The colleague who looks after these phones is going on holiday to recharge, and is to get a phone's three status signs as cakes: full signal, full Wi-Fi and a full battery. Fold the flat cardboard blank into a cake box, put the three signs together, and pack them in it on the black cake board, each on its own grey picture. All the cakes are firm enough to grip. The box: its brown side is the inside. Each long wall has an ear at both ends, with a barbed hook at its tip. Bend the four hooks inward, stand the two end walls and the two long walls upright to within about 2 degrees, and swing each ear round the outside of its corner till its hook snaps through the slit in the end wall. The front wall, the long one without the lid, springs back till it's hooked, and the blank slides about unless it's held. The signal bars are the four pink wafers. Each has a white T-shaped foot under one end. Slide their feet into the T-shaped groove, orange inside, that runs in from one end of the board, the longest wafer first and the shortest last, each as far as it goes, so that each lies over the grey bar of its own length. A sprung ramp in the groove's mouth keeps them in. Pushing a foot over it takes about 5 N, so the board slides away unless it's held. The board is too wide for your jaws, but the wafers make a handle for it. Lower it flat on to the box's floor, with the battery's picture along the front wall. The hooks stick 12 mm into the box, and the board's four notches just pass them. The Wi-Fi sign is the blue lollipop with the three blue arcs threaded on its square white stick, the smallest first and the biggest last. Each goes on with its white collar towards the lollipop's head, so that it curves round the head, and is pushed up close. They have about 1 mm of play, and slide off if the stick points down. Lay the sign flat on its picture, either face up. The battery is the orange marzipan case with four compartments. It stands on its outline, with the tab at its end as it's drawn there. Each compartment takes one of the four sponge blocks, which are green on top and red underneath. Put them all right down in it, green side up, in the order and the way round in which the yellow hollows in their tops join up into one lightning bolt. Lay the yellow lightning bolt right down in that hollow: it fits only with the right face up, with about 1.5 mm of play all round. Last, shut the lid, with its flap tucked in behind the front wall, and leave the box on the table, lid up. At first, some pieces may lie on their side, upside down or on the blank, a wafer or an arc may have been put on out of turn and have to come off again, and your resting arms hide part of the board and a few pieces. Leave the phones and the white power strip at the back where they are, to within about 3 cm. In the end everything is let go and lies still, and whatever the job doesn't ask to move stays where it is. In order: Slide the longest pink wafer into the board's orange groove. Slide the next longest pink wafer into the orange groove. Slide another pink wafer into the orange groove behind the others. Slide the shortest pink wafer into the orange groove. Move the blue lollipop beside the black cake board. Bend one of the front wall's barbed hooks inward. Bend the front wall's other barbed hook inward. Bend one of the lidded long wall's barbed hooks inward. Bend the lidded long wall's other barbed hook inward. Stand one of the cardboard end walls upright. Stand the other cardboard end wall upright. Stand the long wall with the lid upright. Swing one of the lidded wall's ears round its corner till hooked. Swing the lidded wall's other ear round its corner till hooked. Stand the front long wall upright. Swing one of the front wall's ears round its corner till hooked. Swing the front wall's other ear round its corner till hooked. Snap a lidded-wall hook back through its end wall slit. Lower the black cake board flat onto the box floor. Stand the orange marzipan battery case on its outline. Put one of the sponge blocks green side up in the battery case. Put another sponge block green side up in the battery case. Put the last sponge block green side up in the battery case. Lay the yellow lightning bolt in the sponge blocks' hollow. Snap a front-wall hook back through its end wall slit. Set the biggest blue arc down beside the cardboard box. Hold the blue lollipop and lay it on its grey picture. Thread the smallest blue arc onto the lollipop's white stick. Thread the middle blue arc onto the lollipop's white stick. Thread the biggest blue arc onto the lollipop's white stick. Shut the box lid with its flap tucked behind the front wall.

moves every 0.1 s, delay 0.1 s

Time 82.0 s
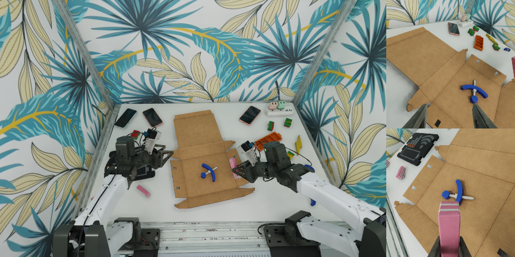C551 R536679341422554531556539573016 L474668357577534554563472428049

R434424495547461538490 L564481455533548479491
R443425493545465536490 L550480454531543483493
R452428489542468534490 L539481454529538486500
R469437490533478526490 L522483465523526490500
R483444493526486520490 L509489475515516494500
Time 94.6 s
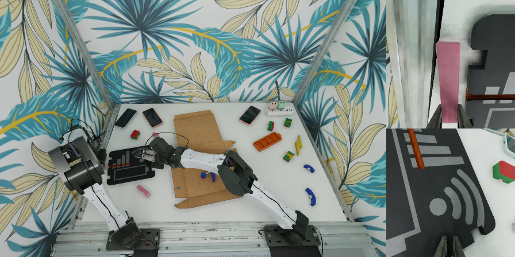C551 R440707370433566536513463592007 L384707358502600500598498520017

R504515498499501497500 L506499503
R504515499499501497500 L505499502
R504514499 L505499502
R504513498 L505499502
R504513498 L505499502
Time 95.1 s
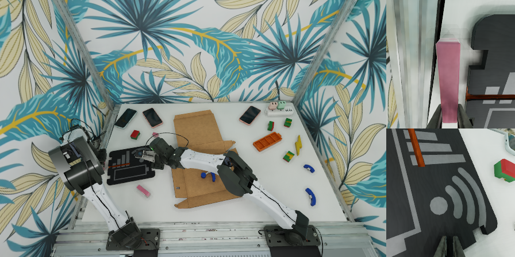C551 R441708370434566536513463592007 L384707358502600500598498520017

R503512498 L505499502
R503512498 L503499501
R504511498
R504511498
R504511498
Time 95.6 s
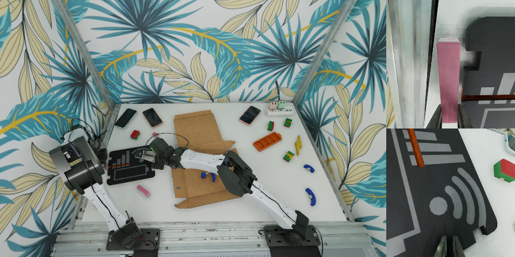C551 R441708371434566536514463592007 L386707358503600501598497520017

R504510497498500497500
R504510497498500497500
R504510497498500497500
R504510497498500497500
R504510498498500497500
R504510498498500497500
R504510498498500497500
R504509498498500497500
R504509498498500498500
R503509498
R503508498
R503508498
R503508498
R503507498
R503508498
R503507498
R503507498
R503507498
R503508498
R503507498
R503507498 L502500500
R503508498 L504500501
R503507498 L505500501
R503507498 L506499502
R503508498 L505498502
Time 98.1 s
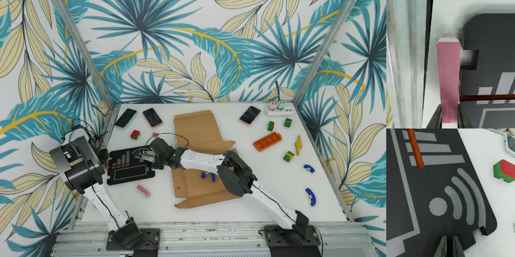C551 R440708371433565536514463592006 L387707358504600500598496520017

R503508498 L504498503
R503507498 L506498503
R503507498 L508499503501500500490
R503507498 L511499504
R503508498 L513500504501501498490
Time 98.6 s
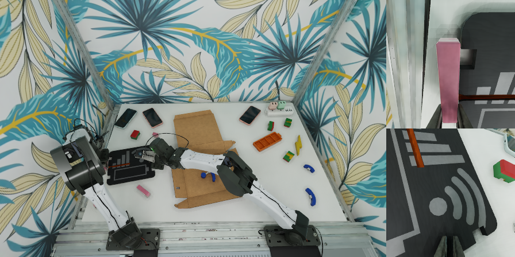C551 R440708371433565536514463592006 L387707358502600500598498520017

R503507498 L512500504501501497490
R503507498 L512500504501500496490
R503507498 L512500504501500496490
R503508498 L512500504501500496490
R503508498 L512500504501501496490
R503507498 L512500504501501496490
R503507498 L512500504501501496490
R503507498 L511500503502500496490
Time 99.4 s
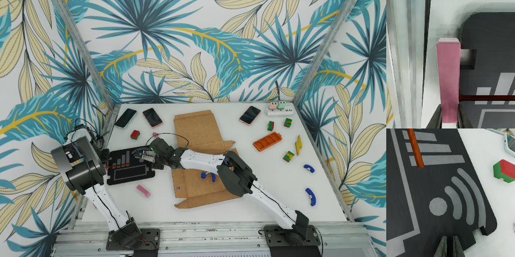C551 R440708371433565536514463592006 L387707358500600499598500520017

R503508498 L511500503502500495490
R503507498 L511500503502501495490
R503507498 L511500503501501495490
R503508498 L511500503501501495490
R503507498 L510500503501501495490
R503507498 L510500503501501495490
R503508498 L510500503501501495490
R503507498 L510500503501501495490
R503507498 L510500503501501495490
R503508498 L506500502501501496490
R503507498 L501500501501501497490
R503507498 L497500500501501497490
R503508498 L494499500
R503507498 L490499499501501498490
R503507498 L487499498
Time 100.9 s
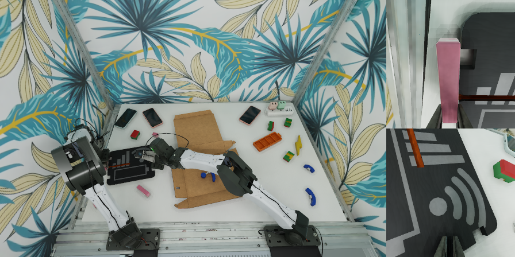C551 R440708371433565536514463592006 L387707358500600500598500520017

R503507498 L483499498500501500490
R503507498 L480499497
R503508498 L480500496
R503508498 L480502496
R503508498 L481498497499500503490
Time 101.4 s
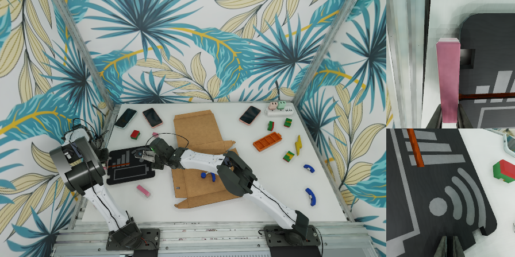C551 R440708371433565537514463592006 L387706358503600501598496519017

R503508498 L482494497499500503490
R503508498 L482493497499500503490
R503508498 L482494497499500503490
R503508498 L484497498499500504490
R503508498 L486499500499500504490
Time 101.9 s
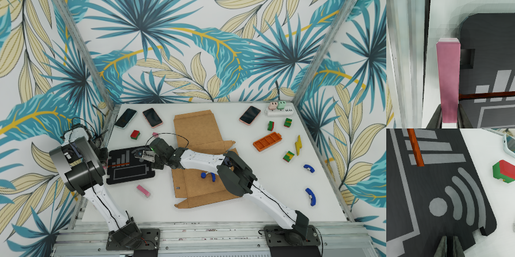C551 R440708371433565537514463592006 L387705358504600501598496519017

R503508498 L488502500499500504490
R503508498 L489504501499499504490
R503508498 L489503501499499504490
R503508498 L489503501499499504490
R503508498 L489503501499499504490
R503508498 L489503501499500504490
R503508498 L489503501499500504490
R503508498 L489503501500500504490
R503508498 L489503501500500503490
R503508498 L489503501500500503490
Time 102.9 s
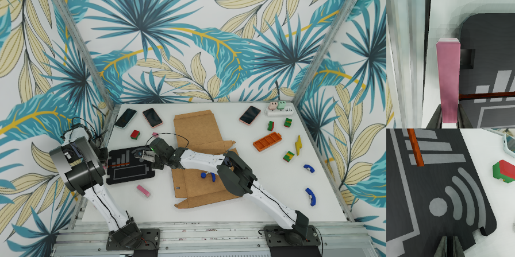C551 R440708371433565537514463592006 L387705358504600501598496519017

R503508498 L490502500500500503490
R503507498 L491500500500500503490
R503507498 L492501498
R503507498 L494501497
R503507498 L495501497
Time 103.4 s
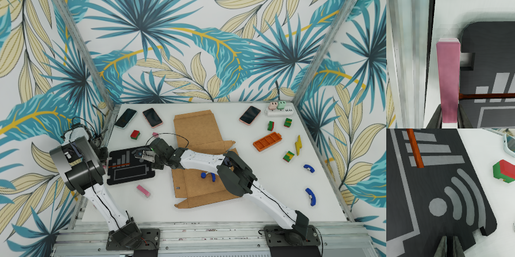C551 R440708371433565537514463592006 L386705360503600502598497519017

R503507498 L496501497
R503507498 L497501497
R503507498 L498501498
R503507498 L499500498
R503507498
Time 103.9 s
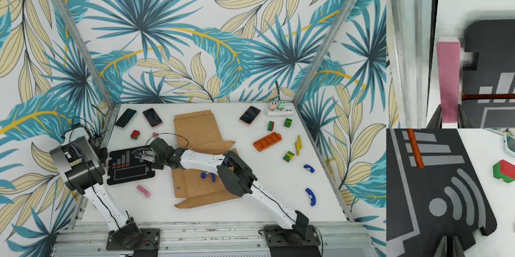C551 R440708371433565537514463592006 L385705359501600501598499518016

R503508498 L498500498500499499490
R503509498 L497501497500499498490
R503510498 L499501497
R503511498 L501501498500499497490
R503511498 L506501500
R503511498 L509501501
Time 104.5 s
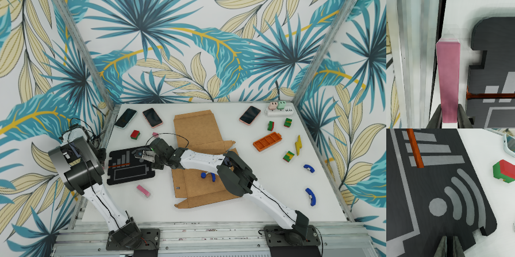C551 R440708371433565537514463592006 L384706358501600501598499519016

R503511498 L508501501
R503511498 L508501501
R503511499 L508501501
R503511498 L508500501
R503511498 L508500501
R503511499 L507500501
R503511499 L506501500
R503511498 L505501499
R503511498 L504501499
R503512498 L503501498
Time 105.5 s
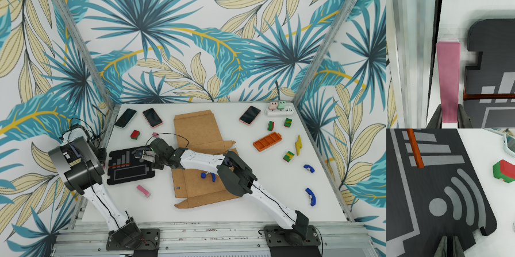C551 R440708371433565537514463592006 L385706359503600502598497520017

R503511498 L502501498
R503511498 L501501498
R503511498
R503511498
R503511499
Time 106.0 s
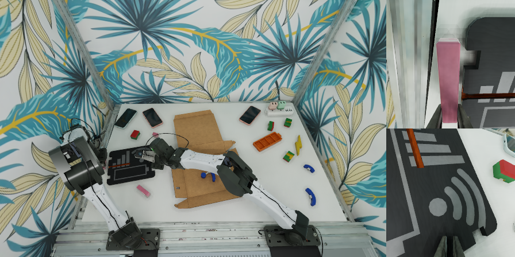C551 R440708371433565537514463592006 L385706358504600501598496520017

R503511498
R503511498
R503511498
R503511498 L501499500
R503511498 L503499501
R503511498 L505499501
R503511498 L506499502
R503511498 L505498502
R503511498 L505497502
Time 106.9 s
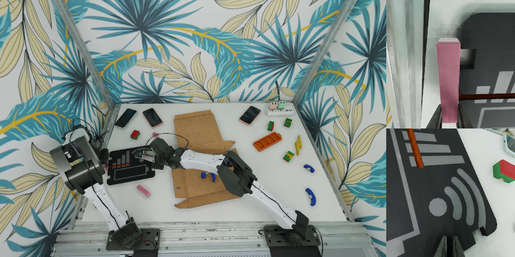C551 R440708371433565537514463592006 L387707358504600500598496520017

R503511498 L507497502
R503511498 L509497503
R503511498 L511496503502501499490
R503512498 L514495503502501498490
R503511498 L513494503502501497490
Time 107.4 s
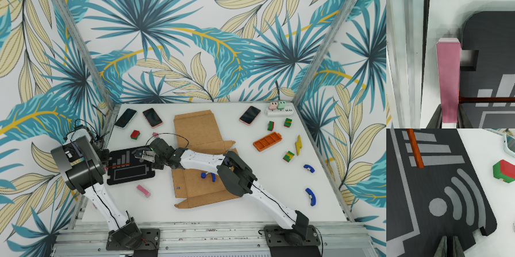C551 R440708371433565537514463592006 L387708358502600499598498521017

R503511498 L513494503502501497490
R503511498 L513494504502501497490
R503511499 L513494503502501496490
R503511498 L513495503502501496490
R503511498 L513494503502501496490
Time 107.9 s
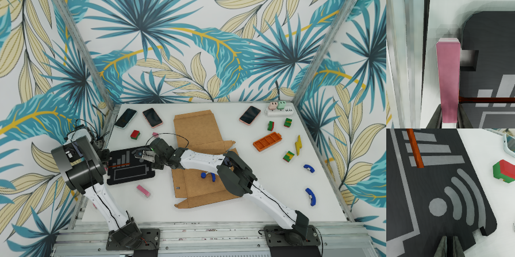C551 R440708371433565537514463592006 L387708358501600499598499521017

R503511498 L513495503502501496490
R503511498 L513495503502501496490
R503511499 L512495503502501496490
R503511498 L512495503502501496490
R503511498 L512496503502501496490
R503511498 L512496503501501495490
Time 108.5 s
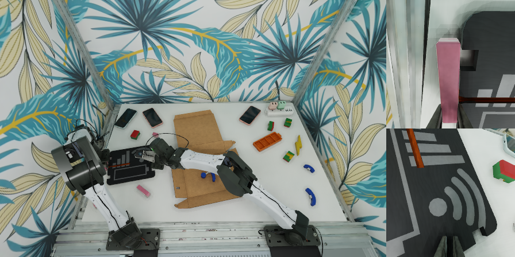C551 R440708371433565537514463592006 L387708358500600500598500521017

R503511498 L512496503501501495490
R503512498 L512496503501501495490
R503511498 L512496503501501495490
R503512498 L512496503501501495490
R503511498 L512496503501501495490
R503511498 L512496503501501495490
R503511498 L512496503501501495490
R503511498 L507496502501501496490
R503511498 L502496501501501497490
R503512498 L498496500501501497490
R503511498 L495496500
R503511498 L491496499501501498490
R503511498 L487496499
R503511498 L483497498501501500490
R503511498 L480498497
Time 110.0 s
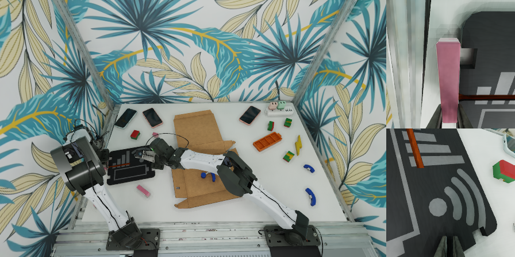C551 R440708371433565537514463592006 L387707358502600501598498520017

R503512498 L481499498
R503511498 L482500499500501503490
R503511498 L482495499499501504490
R503511498 L482491499499500504490
R503511498 L482490498499500504490
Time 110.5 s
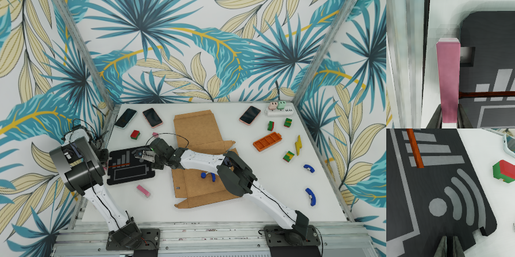C551 R440708371433565537514463592006 L387706358504600501598496519017

R503511498 L482491498499500504490
R503511498 L482495499499500506490
R503511498 L481497502500500507490
R503511498 L482500504501500508490
R503511498 L483502505501500508490
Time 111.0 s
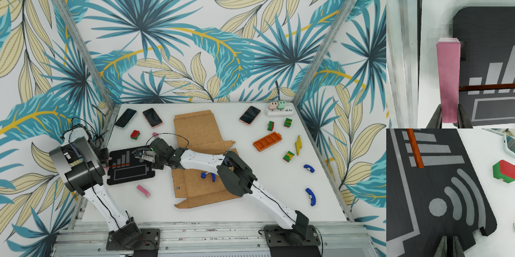C551 R440708371433565537514463592006 L389704357507600500598493519017

R503511498 L483502505501500508490
R503511498 L480502504501499508490
R503511498 L478502502501498508490
R503511498 L477502501500498508490
R503511498 L476501501500498508490
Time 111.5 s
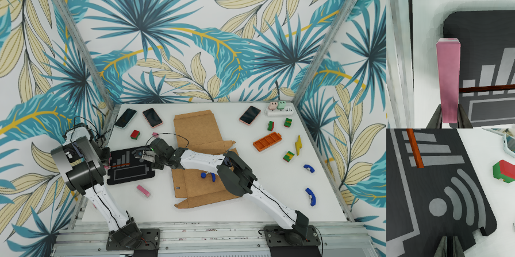C551 R440708371433565537514463592006 L391705358508600500598492518017

R503511498 L476501501500498508490
R503511498 L479501501500499508490
R503511498 L481501500500499507490
R503511498 L485501500500499505490
R503511498 L491501500499499503490
R503511498 L496502500
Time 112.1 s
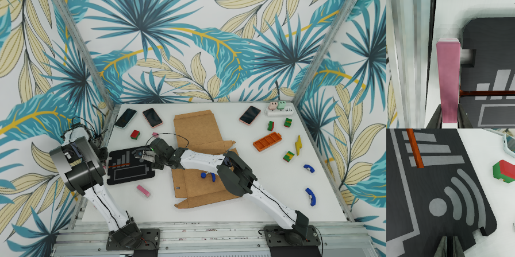C551 R440708371433565537514463592006 L386704359501600501598499519017

R503511498 L500503500
R503511498 L502504498
R503511498 L503503499
R503511498 L502501499
R503512498 L502501499
